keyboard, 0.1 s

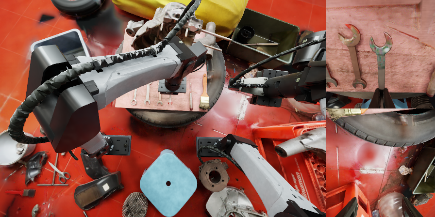R 311 406 148, 8 96 27, 15 -28 95, 59. L 29 498 174, -2 100 -1, 100 2 -5, 6. Camera 777, -1 98 20, 100 1 0

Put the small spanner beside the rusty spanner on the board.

L> f6 x6
